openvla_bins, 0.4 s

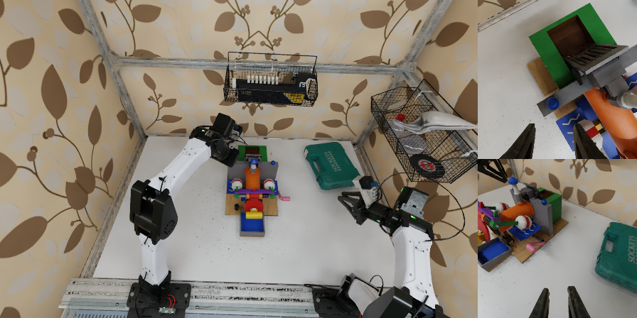R 350 128 762, -57 -29 77, 78 -47 41, 20. L -33 -2 880, 25 23 94, 85 42 -32, 41. Camera 879, 1 -64 -77

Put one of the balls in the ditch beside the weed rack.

128 128 128 128 128 128 54 132 132 151 129 127 126 115
